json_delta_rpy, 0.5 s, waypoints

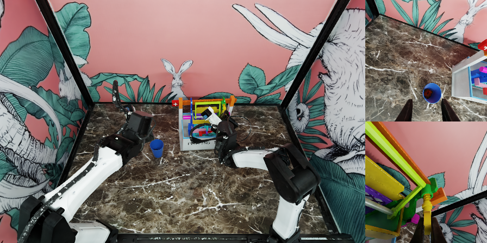R 481 -152 211, 98 -20 -5, -7 -54 84, 7. L 358 201 245, 78 8 -62, 26 -94 21, 35. Camera -136 48 887, 64 -1 -76, 0 -100 1

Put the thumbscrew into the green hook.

{"right": {"position": {"x": -1.3, "y": -0.9, "z": 2.1}, "rotation": {"roll": 15.4, "pitch": 2.6, "yaw": 3.0}, "grip": 0.00}, "left": {"position": {"x": 0.0, "y": 0.1, "z": -0.2}}}
